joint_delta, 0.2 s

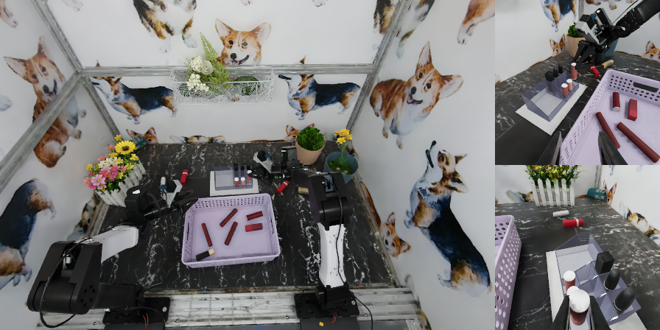R joints 7 125 81 3 -62 -38, 478 -78 104, 20 93 -31, 98 -21 1, 18. L joints -5 80 27 35 53 13, 329 143 168, 52 -83 -19, -85 -53 2, 35. Camera -129 -44 889, 64 -2 -77, -3 -100 0

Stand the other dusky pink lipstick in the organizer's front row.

R499503502500502498486 L500500500500500500499
